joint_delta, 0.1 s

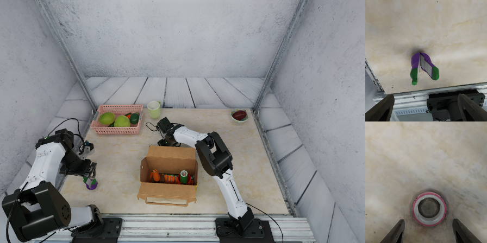R joints 39 131 100 -35 0 1, 413 33 33, 32 25 -92, 62 -78 0, 62. L joints 23 75 60 -75 0 31, 186 380 142, 0 -1 -100, -15 -99 1, 85. Camera -145 -56 875, 66 0 -75, 0 -100 1

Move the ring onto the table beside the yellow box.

R500473497490499501501 L500500500500500500501
